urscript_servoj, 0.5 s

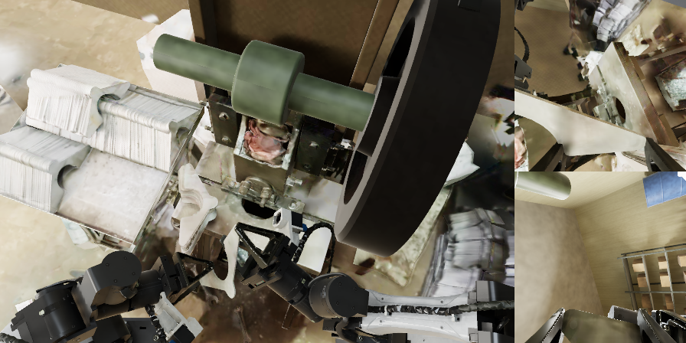R joints 77 76 26 71 21 99, 141 44 304, 54 77 34, -5 43 -90, 63. L joints -55 26 32 -39 10 92, 101 110 188, 32 -79 -53, -27 46 -85, 66. Camera -35 10 895, 45 -1 -90, 0 -100 1
servoj([1.3516, 1.3261, 0.4558, 1.2359, 0.3619, 1.7255]) # right
rq_move(84) # right
servoj([-0.9636, 0.4514, 0.5662, -0.6784, 0.1803, 1.6075]) # left
rq_move(75) # left

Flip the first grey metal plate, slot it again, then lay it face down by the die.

servoj([1.3526, 1.3201, 0.4519, 1.2426, 0.3541, 1.7596]) # right
rq_move(114) # right
servoj([-0.9587, 0.4525, 0.5619, -0.6557, 0.1816, 1.6302]) # left
rq_move(12) # left
